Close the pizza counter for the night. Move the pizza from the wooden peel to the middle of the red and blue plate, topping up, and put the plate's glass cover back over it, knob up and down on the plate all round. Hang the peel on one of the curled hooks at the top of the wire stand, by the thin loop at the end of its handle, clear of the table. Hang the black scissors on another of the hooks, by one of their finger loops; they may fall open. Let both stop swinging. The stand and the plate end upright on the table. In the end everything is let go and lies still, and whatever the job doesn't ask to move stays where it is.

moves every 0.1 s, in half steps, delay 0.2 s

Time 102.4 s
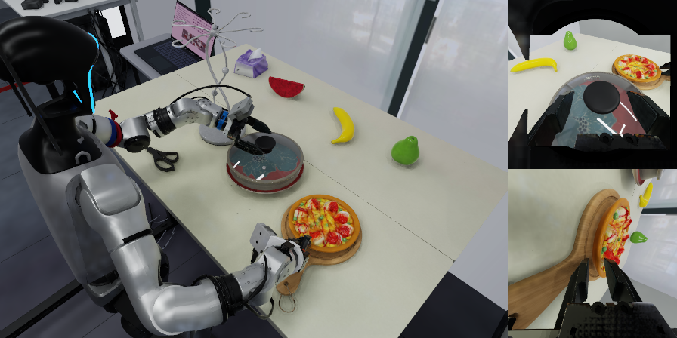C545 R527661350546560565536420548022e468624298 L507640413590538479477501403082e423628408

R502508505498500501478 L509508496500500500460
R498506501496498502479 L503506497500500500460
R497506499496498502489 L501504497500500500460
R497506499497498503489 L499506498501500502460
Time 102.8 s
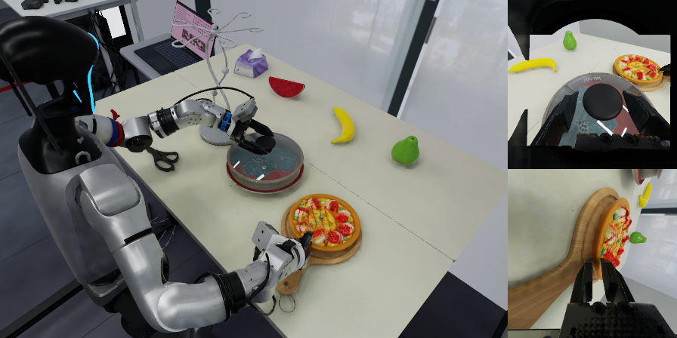C545 R528661352546559566536420547012e469625299 L509641413590537479477501403062e425627408

R497506497497500503489 L499504498501500502460
R497506497 L499504498500500500460
R497504497 L499504498
R497504499 L500504500
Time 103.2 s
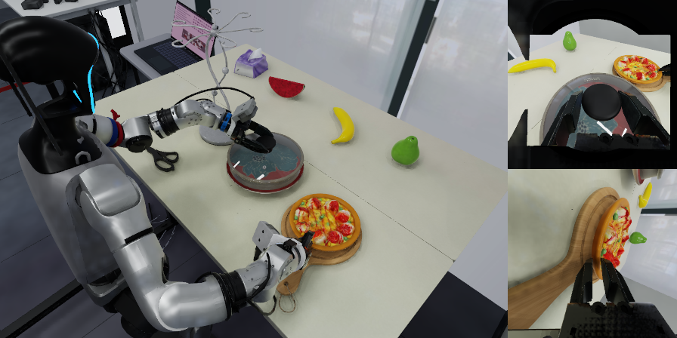C545 R529661352546560566536420548012e469625300 L509641412590537479477502403055e425627408

R497504499 L500504500
R497504499 L498504501
R497504499 L498504501
R497504499 L498504501
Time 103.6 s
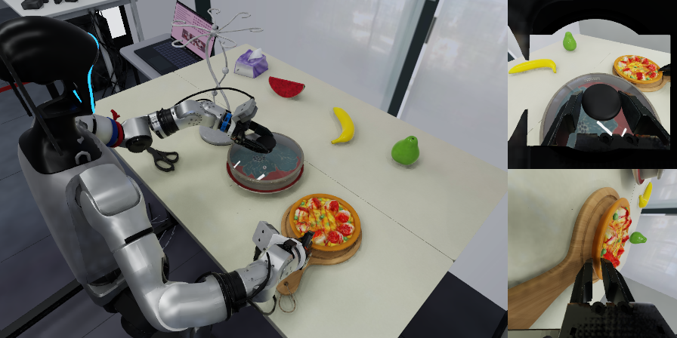C545 R529661352546560566536420548012e469624300 L509641412591537479477502403055e425628408

R497504499 L498504501
R497504499 L498504501
L498504501
L498504501
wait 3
R502492499500494500490 L498490501
R505484498500488500490 L498478501
R508472503500480500490 L492454501500504500490
R510458513502474499490 L489432505501506497490
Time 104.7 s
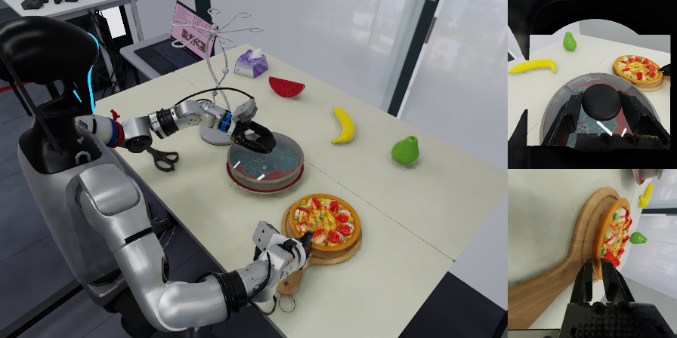C545 R529661351545561566536421549012e470624300 L509641412590537479477502403055e424627408

R506450532505468498490 L476412506501510493490
R504444544509466496490 L468394501501514487490
R504452540513476494490 L476406495502512484490
R500456544511476495490 L466416493502512486490
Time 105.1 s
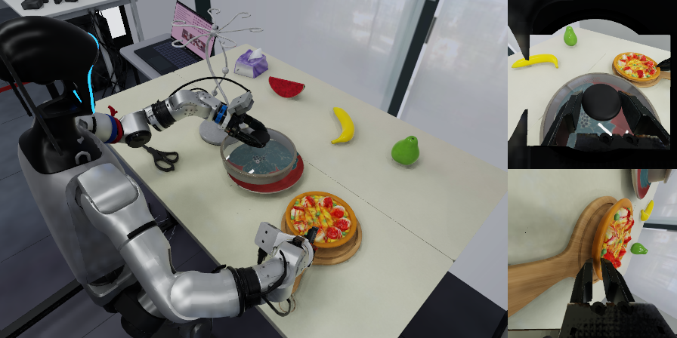C545 R528659353532565569530424558012e475620302 L504637415588543478476500403055e423626411

R496456556511472495490 L454420494502512486490
R499456553510478493490 L461430500502510486490
R493464553508476494490 L464440494501508487490
R486468567508470494490 L465444491500510489490
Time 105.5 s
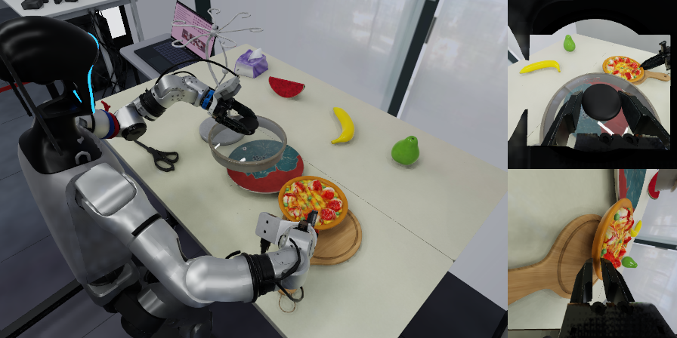C545 R527655360521564574521423560012e480618308 L496628416587542475472500404055e419624415

R478462589511464495490 L473452499501506488490
R472474585507464497490 L490460498501504488490
R480478559507476497490 L502468495501504488490
R481478561509476496490 L504468498501504488490
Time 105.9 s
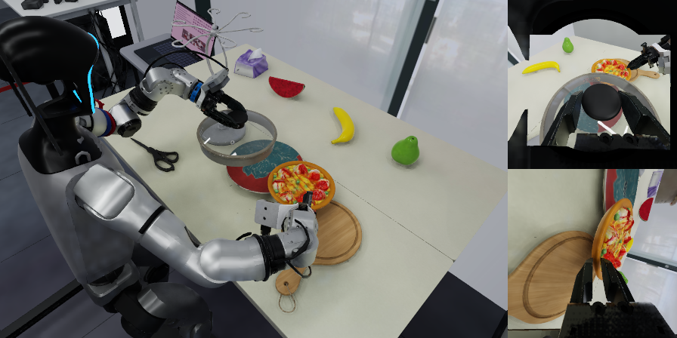C545 R523653371507564577510423563012e484617315 L491624415587541472470500405055e415624417

R476474570512476497490 L505468498501504488490
R480472564512480497490 L505468498501504488490
R480476555510482498490 L504474500502502490490
R482476554511482495490 L502482499502502495490
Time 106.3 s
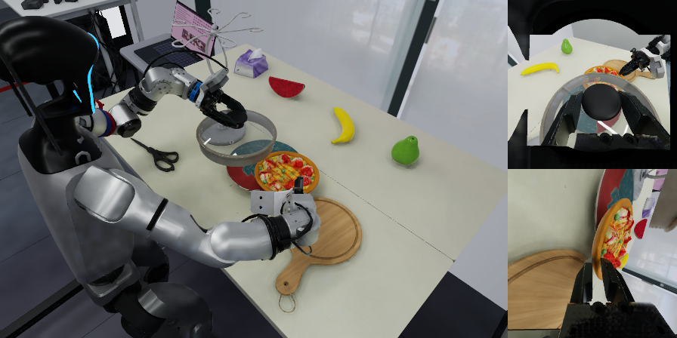C545 R517653381495564577501423564012e487617323 L490623415587539471469500405055e415624417

R479472562514480496490 L502490499
R484476549512486497490 L502494499
R486476543510488498490
R489474540512490497490
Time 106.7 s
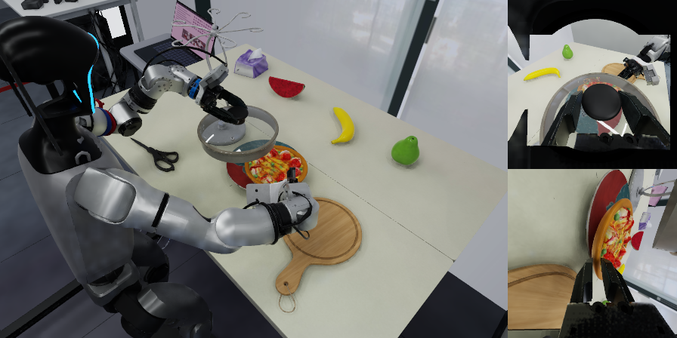C545 R513654387487564575494424564012e488616329 L491620415588537471468502405055e415623418

R491472539514490496490
R494472536514492496490
R498470529512494497490
R500470529513496499490
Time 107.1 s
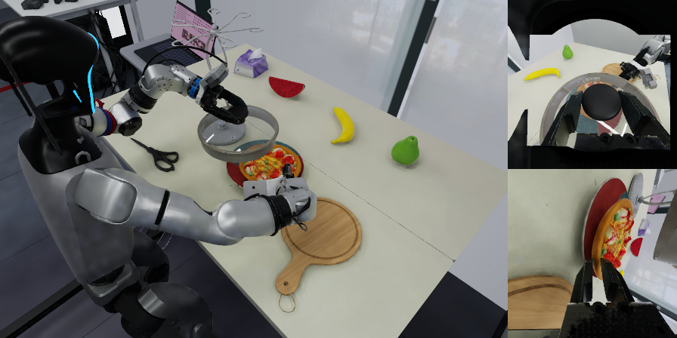C545 R510655391483565574491424564012e488616333 L491620415588537471468502405055e415623418

R498470529514496498490
R493472534514494498490
R497468532514494496490
R501468528514496496490
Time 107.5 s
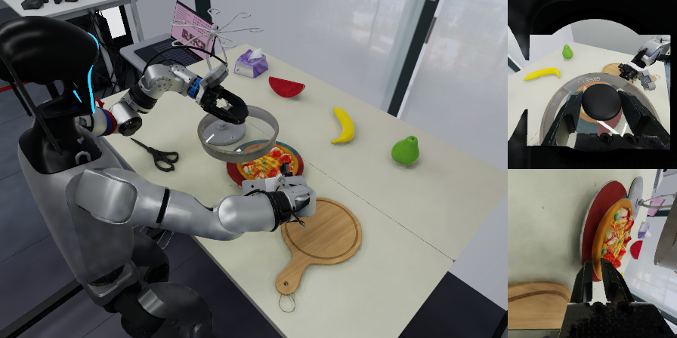C545 R509656393481565574490424564012e488615335 L491620415588537471468502405054e415623418

R503466523514498496490
R503466521514498498490
R503464523514498498490
R504462524514500498490
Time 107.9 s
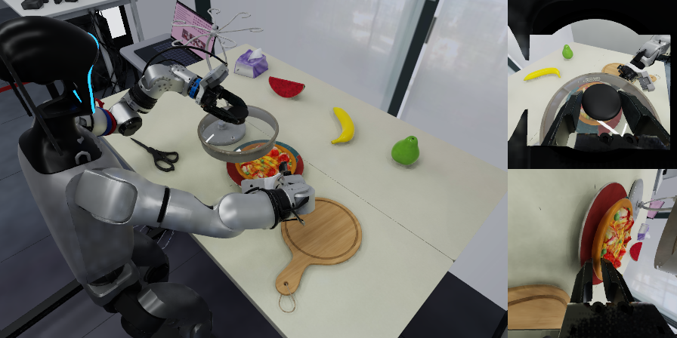C545 R508657393480565573488424564012e488615336 L491620415588537471468502405054e415623418

R502476514510500498490
R500482511508500499490
R503486507
R503494503
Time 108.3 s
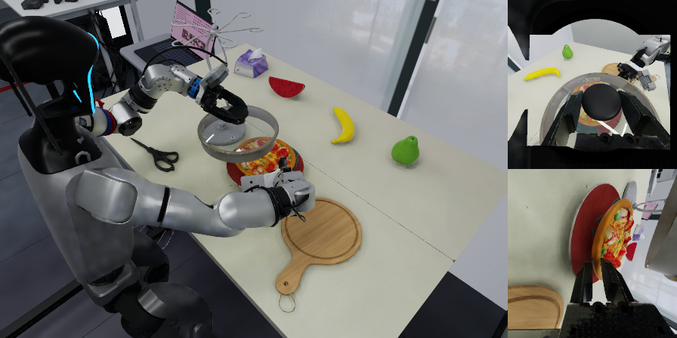C545 R508653396480562576487421561012e488614336 L491620415588537471468502405054e415623418

R503498501
R503502497
hold
hold
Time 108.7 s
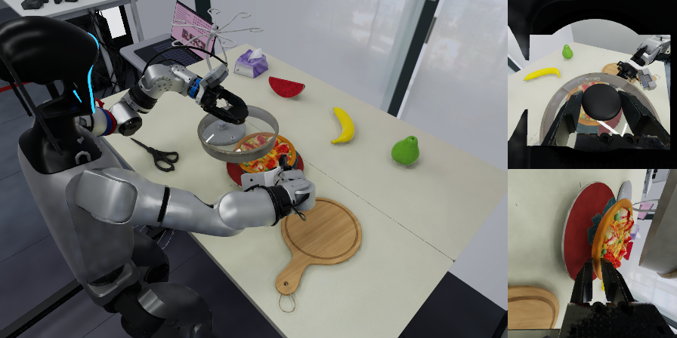C545 R508652397480560578487420559012e488614336 L491620415588537471468502405054e415623418

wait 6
R500510500498500501490
R500520500
R501532497493500499490
R498538496493500499490
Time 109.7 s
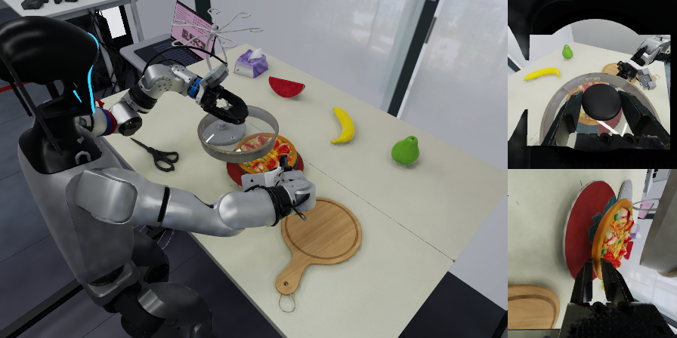C545 R509652396481560578488420559011e488614337 L491620415588537471468502405054e415623418

R497532499
R498526501
R499514503497498499508
R499506503
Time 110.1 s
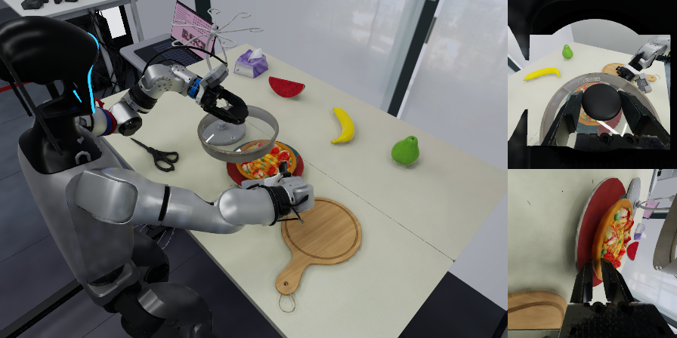C545 R509657396481562576488421561011e488614338 L491620415588537471468502405054e415623418

R496502502498498501514
R495502504498498501508
R497494497498498501506
R499492487
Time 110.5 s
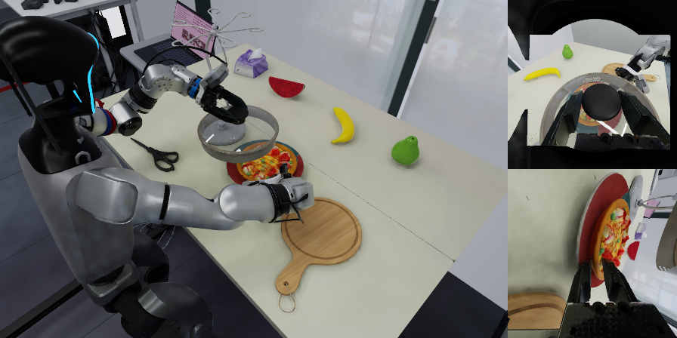C545 R509658396482561577487421560018e488614339 L491620415588537471468502405054e415623418

R501474473
R505464463
R505458463
R501462469
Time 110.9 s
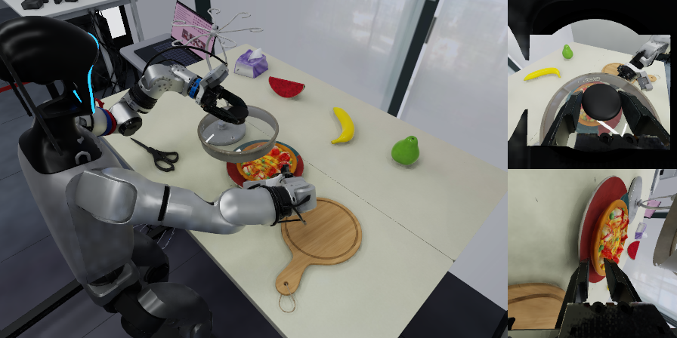C545 R510656393482563576487422562021e489613337 L491620415588537471468502405054e415623418

R497478484
R495490493
R496498500
hold
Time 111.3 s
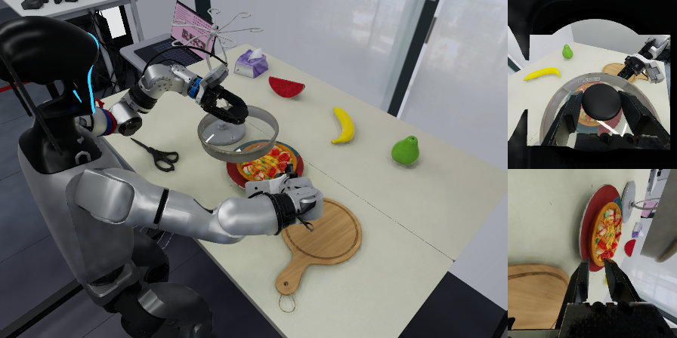C545 R511650388481562576487422561021e489613331 L491620415588537471468502405054e415623418

hold
hold
hold
hold
hold
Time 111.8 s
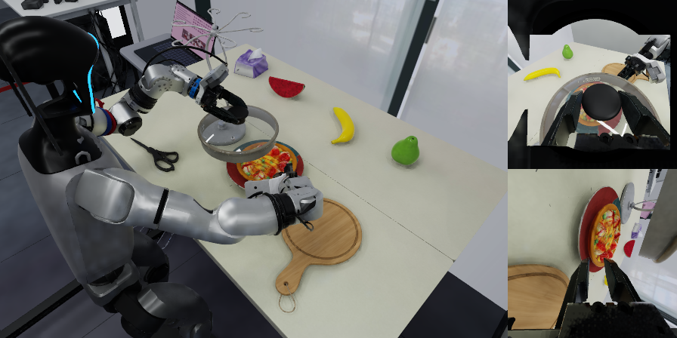C545 R511650388481562576487422561021e489613331 L491620415588537471468502405054e415623418

R499506494495496493500
R499510487491492489500
R502516475484486479516 L517512499500496500490
R504522463478482475516 L534522498
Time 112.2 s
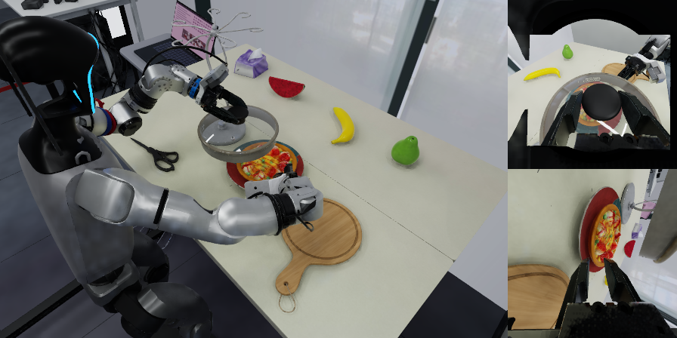C545 R511650388481563575486422561021e489612331 L491620415588537471468502405054e416623417

R507522456475478474523 L556536497502492499490
R505520452473478475515 L566542495502490499490
R506516460478484479508 L555536495502490499490
R508510455476482480500 L550532495502492499490
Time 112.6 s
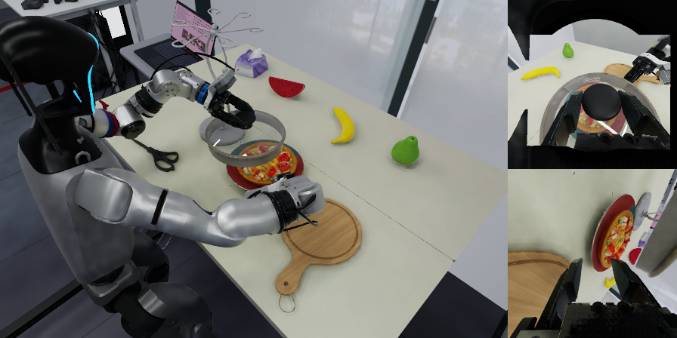C545 R512652382483573566469432567046e490611329 L497624414589537473470500404054e419624415

R511508445471478480500e504464489 L549532496504492498490
R515504430466474478500e506454489 L540538491503494497490
R513504426465474480500 L528540490
R511504425464474483500 L515540494
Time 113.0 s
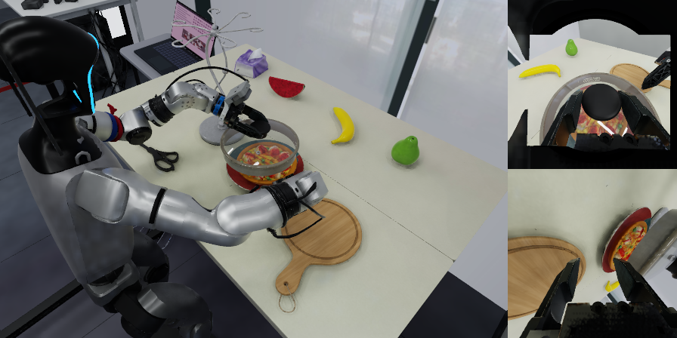C545 R513652374486583554453446570050e490606327 L506631414590538478476501403054e424625411

R512498423461474482500 L507544495
R515494419461474480500 L501540493
R516494417461474480500 L502530490
R520496417461476482500 L504516489
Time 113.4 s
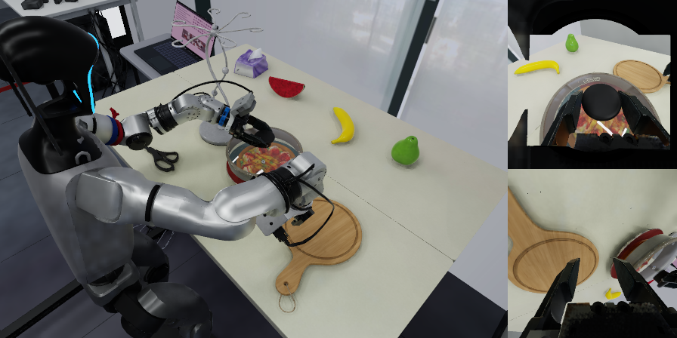C545 R515651363488592537437464569050e491599325 L508638414590538480478502402054e424627409

R522498420460476485500e494460492 L504510489
R522512422461474487500 L502506490500502500519
R522526420462474488500 L501506488498502501519
R517540429466478493500 L496502491499502503517
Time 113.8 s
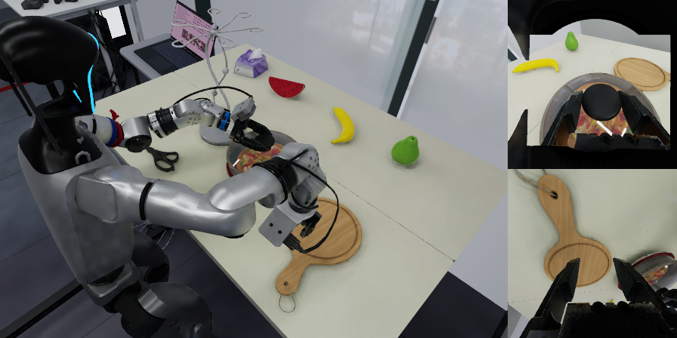C545 R518648351493598517425484564050e490593323 L508641414591537480478503403055e424628408

R517538444473480494500 L488500492
R513524466482488495500 L462488499
R512510482491494495500 L442480506
R509502491496498495500 L422488512500504511491
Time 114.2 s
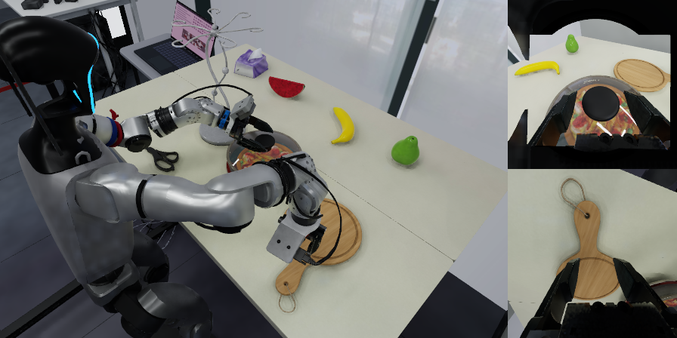C545 R520653342496600501416496555050e490590323 L508639414591536480478504403072e423628409

R508500494 L419498510503508516491
R508500494 L433510508503508516495
R508500494e499486512 L435524507503510521478
R507500495e499484513 L430534509504510524478
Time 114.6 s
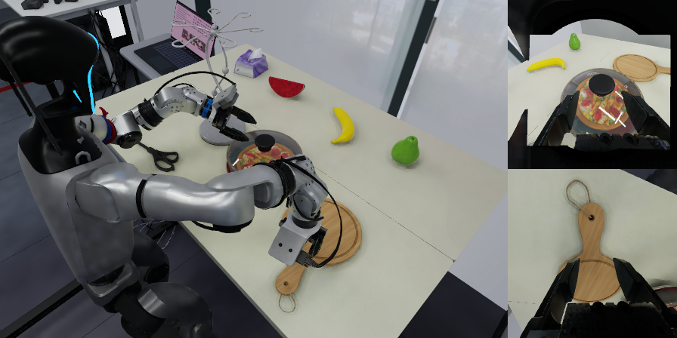C545 R520654341496600499415497553050e490590323 L496635418590540481476507403065e415629414

R501504493 L426540515508510527487
R498508490 L423540510507510530495
L420540511507510530500
R503494507 L420540511506508528500
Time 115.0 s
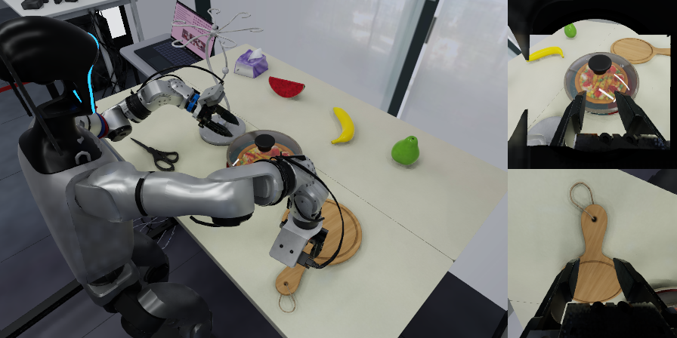C545 R521655339497600498415499553050e489588324 L484637422583551479470510405042e407627418

R503496507 L419538510506510528500
Re499486513 L417534510507508530500
Re499486513 L420532511508508529500
R498502496 L419532510507506530500
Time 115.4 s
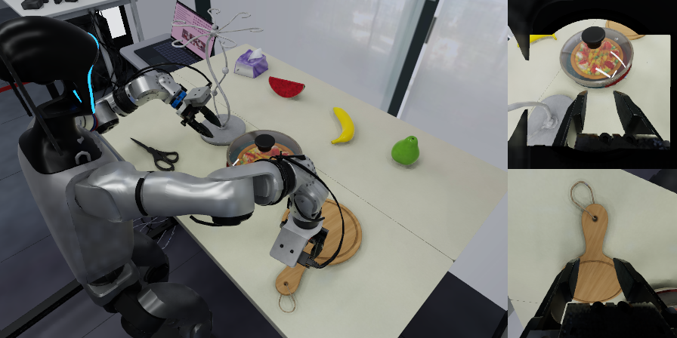C545 R521654340498600498415499553050e489588325 L471641425574564478463512408040e398624421

R498504490 L414532509507506530500
L419528510508506527500
L417526510508506529500
L415524511509506531500
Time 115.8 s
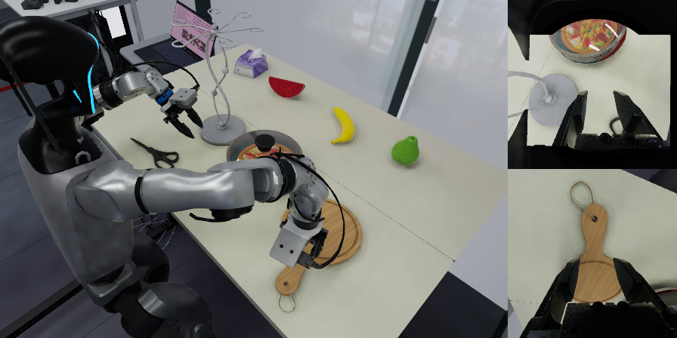C545 R521654340497600498415499553050e489586326 L458644427561576480456512411040e390619423

L420524511507504530500
L419522510507504530500
L416522513507504532500
Re500492509 L421520513508502529500
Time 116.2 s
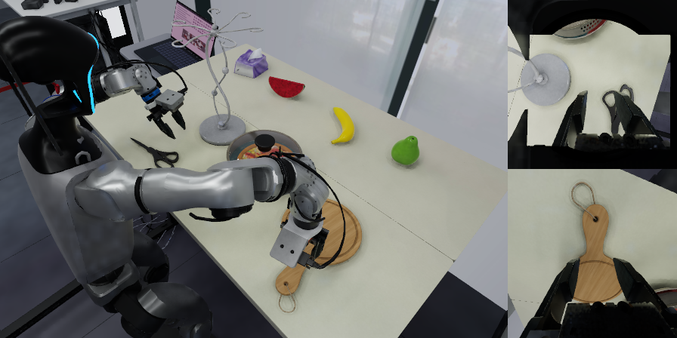C545 R521654340498600498415499553050e489586326 L445647429548586482449511415040e382613423

Re500492509 L433520512507502525500
L443518510505502522500
R499504494 L448516512504500520500e479468492
L454518509502498519500e482468493
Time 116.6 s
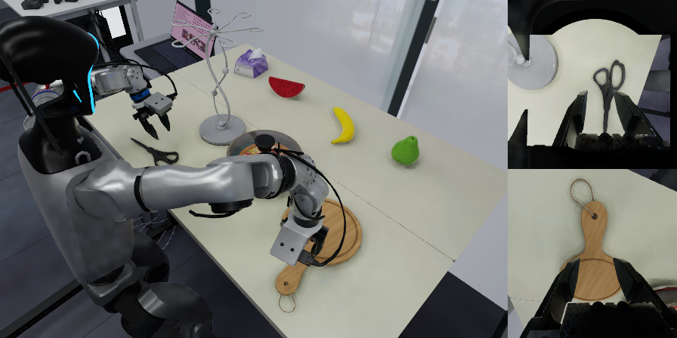C545 R521654340498600499415499553050e489585327 L433649430534593485444508418040e377608422

L460518504498498516500
L470520502497498512500
L472518506498496510500
L470518507499494512500
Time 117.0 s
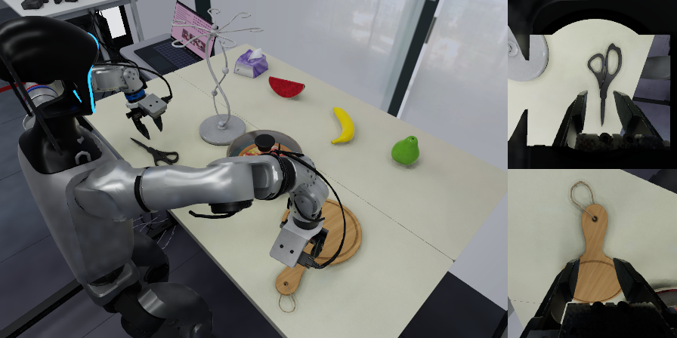C545 R521654340498600498415499553050e489585327 L427650431526596488440506420040e374604421

L469518509500494511500
L471518508500494511500
L475516507500494509500
L481512506499494507500
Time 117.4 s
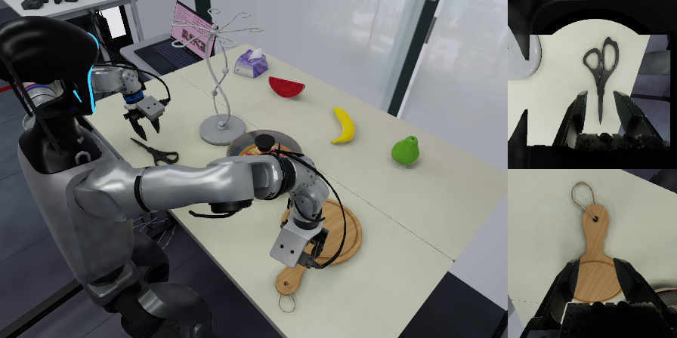C545 R521654340498600498415499553050e489585327 L424652431522597487438504421040e373603420

L484510507499492507500
L484510507499492507500
L484510507501492506500
L486510508500492504500
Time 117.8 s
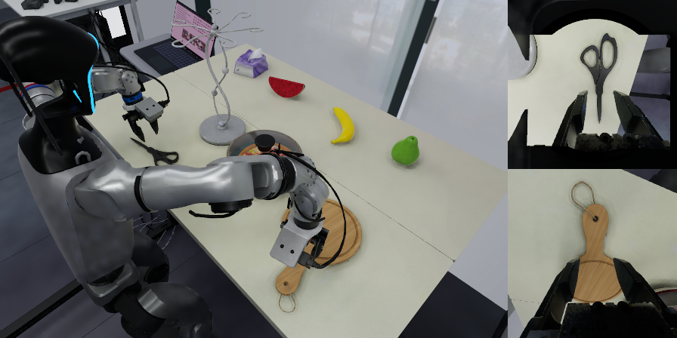C545 R521654340498600498415499553050e489585327 L423652431521597487438503422040e373602420

L490506507499494503500
L496502506
hold
hold
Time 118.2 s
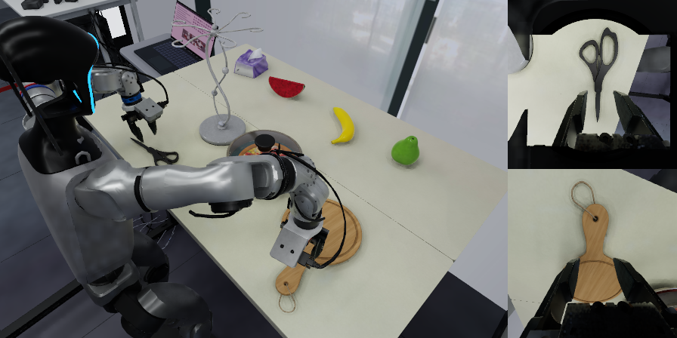C545 R521654340498600498415499553050e489585327 L422653432519597487440501420040e373602420

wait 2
R500512500 L500512500
R499526498 L502526499
R498540496 L504540498
R500540500 L503542497
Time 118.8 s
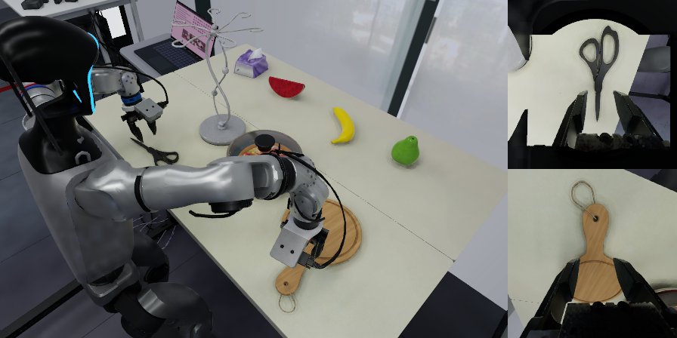C545 R521655339498600497415500553050e489586327 L422654432519597487440501420040e373603420

R501532502 L501536497
R502526504 L501530497
R501524502 L503526497
R499522503 L505522496
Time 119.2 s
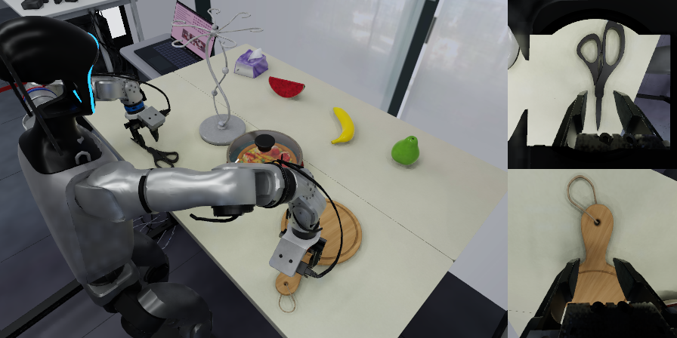C545 R521662339498600497415500553050e490589328 L422661432519597487441501419040e373607420

R500518500 L503520497
R500512500 L503516497
R500512500 L503516497
R500514500 L504516494
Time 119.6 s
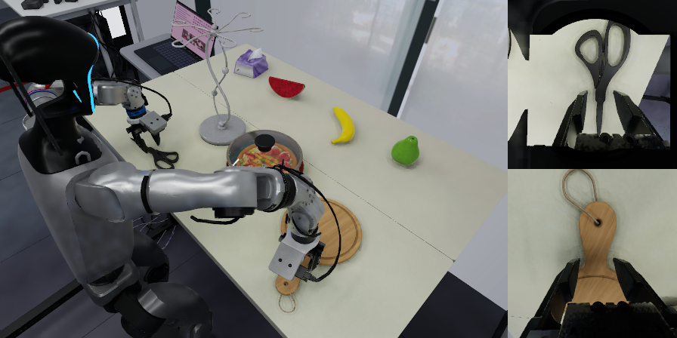C545 R521665339498600498415499553050e491591329 L422664432519597488441501419040e374609420

R499516498 L505516496
R499510498500502500460 L503510497500502500460
R499504498500502500460 L501506497500502500460
R497502499501500502462 L501502497500502500474
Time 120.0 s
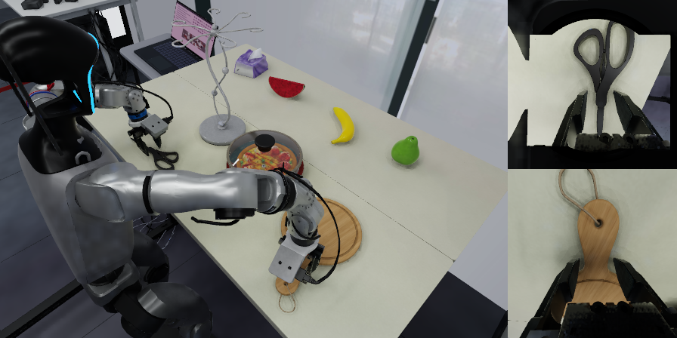C545 R521667339498600498415500553044e491593329 L423666431519597488441501419033e374610420

R497502499501500502463 L501502497500502500480
R497502499500500500463 L501502497500502500480
L501502497500500500480
hold
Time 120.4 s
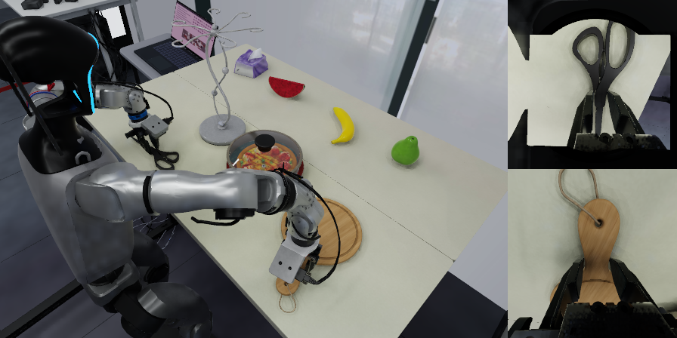C545 R521667339498600498415500553038e491593329 L423667431519597488441501419021e375610420

R497502499
hold
hold
hold
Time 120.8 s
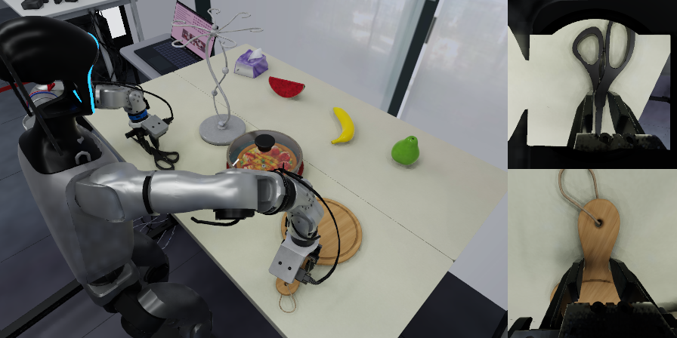C545 R521667339499600498415500553038e491593329 L423667431519597488441502419021e375610420

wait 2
R496488502506506504490 L507490506498498495490
R495474504511510506490 L515480513498496490490
R496454511522518510490 L527460527495490478490
R500438520528522509490 L537442538493484470490
R500430529533526511490 L542430545491482465490
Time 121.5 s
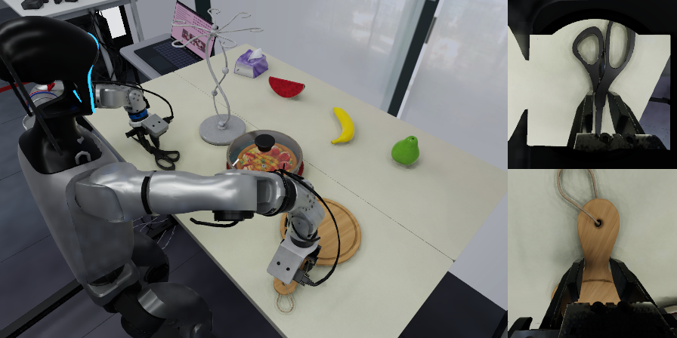C545 R520666339496600501417496556038e491591327 L424666432522597487442502419021e375610420

R501428532535526511490 L540426546490480463490
R495428544538526512490 L537426545488482459490
R491428550539524513490 L534428542488482459490
R483428560540520517490 L529432542488482457490
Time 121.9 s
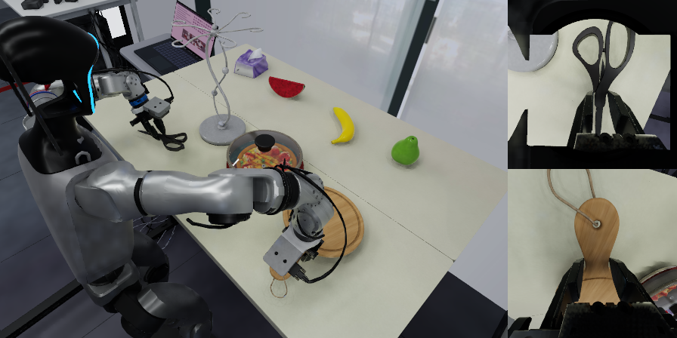C545 R519655342489598519428479566037e489587324 L430657439540590485452507413021e375610421

R479430566541516519490 L525436537486482458490
R475432572539514520490 L520436535486482458490
R471434574539512520490 L517436534488482457490
R478446560531508515490 L511450526492488466490
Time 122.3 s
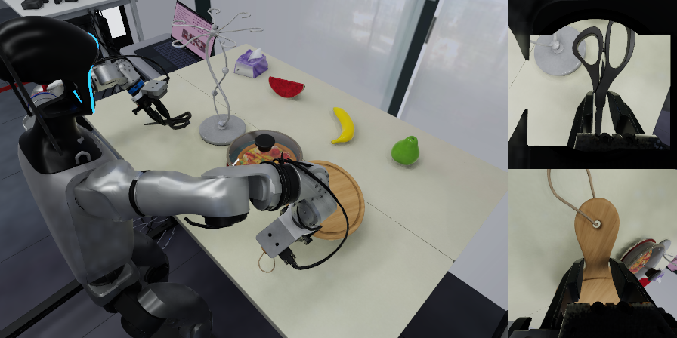C545 R515645351482590540440458568037e488584321 L434648445560578484464508407021e375610420

R477446561531506515490 L509450525493488468490
R472442565532504519490 L507448525492488466490
R475446561531504515490 L505452522493490470490
R471440563534504518490 L502446525492488466490
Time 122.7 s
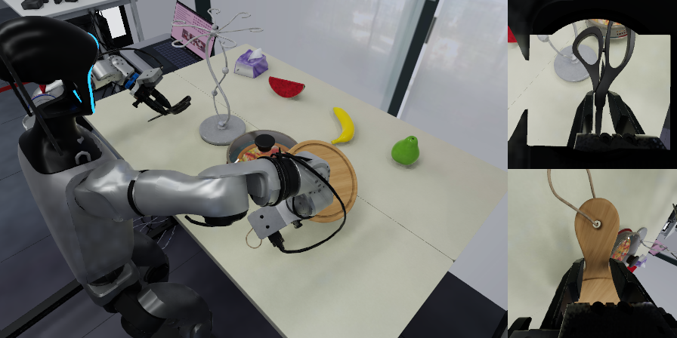C545 R510638359475580554449442563037e487583321 L436641449574565485474508404021e374611420

R467432569538504521490 L499440527491486465490
R458420578544502524490 L495432533488484457490
R455414577544502526490 L493428534489484455490
R454412573546502530490 L489428533489484455490
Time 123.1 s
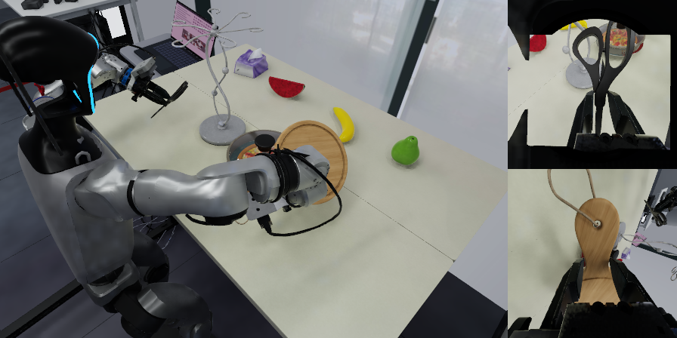C545 R504630368468567567460427555037e487583321 L436635453586550488483505402021e374613420

R455410570546502530490 L483426531489484455490
R454412564544502531490 L477426532489486455490
R454414560542502532490 L475426533489486455490
R454420555540502535490 L472426536489488455490
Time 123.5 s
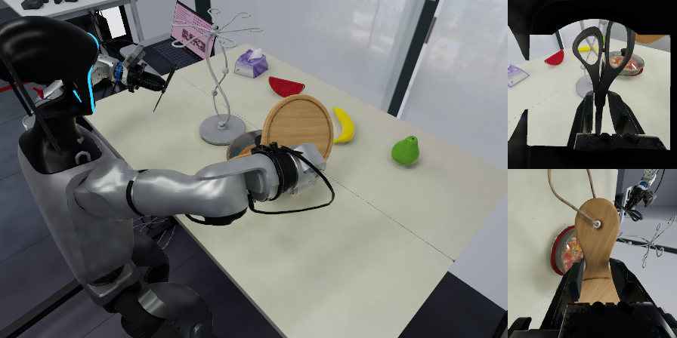C545 R497619379459546579475411538037e487582321 L434625459596528494494499400021e375615419

R453422552539502538490 L472422534489488455490
R450428550535502539490 L476424539489488455490
R447432548533500540490 L483426540488488457490
R446440546529502542490 L495438537489490465490
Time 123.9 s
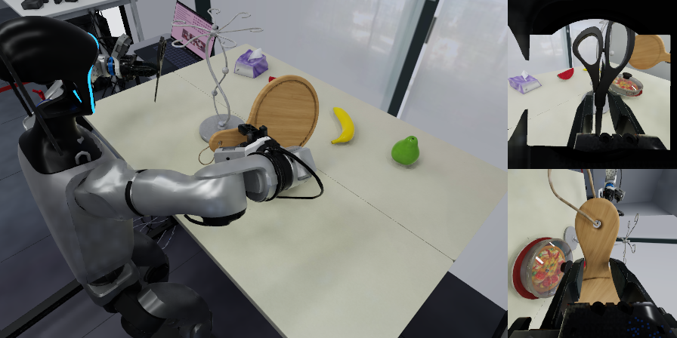C545 R488609387453522586495403522037e487582320 L430615465600504501501491400021e377615420

R444444542527502545490e504510498 L499454531490492474490
R445448538523502547490e503510497 L501474517494496485490
R444446536522502545490 L501486506498500495490
R441442535521504543490 L499492498
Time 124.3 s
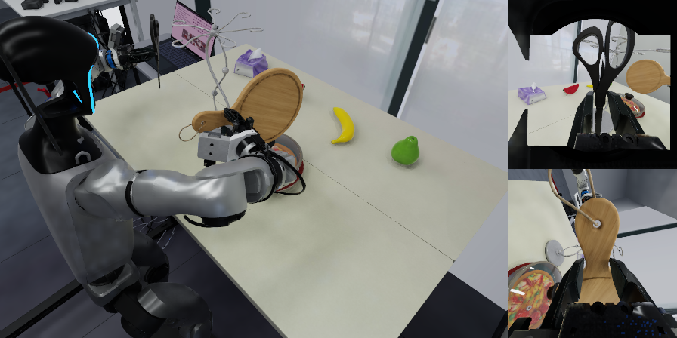C545 R480604393453500588521403511037e487582320 L429606472599485508505483402021e381613423

R441454530518504545490 L501488497
R441464526512504547490 L498488496
R442472523508504547490 L498486496505502498490
R444478522505506546490 L498488496
